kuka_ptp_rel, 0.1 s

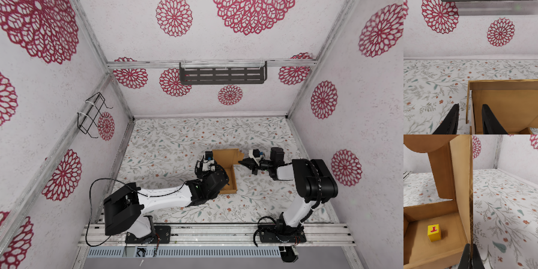R joints -2 102 32 36 -74 -32, 322 -153 103, 26 95 -16, 96 -26 1, 2. L joints -67 88 51 7 -66 -26, 281 27 216, 98 3 -19, 2 -100 -3, 30. Camera -126 41 891, 63 1 -78, -1 -100 -2

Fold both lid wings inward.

R: GRIP(0.0)
L: GRIP(29.7)
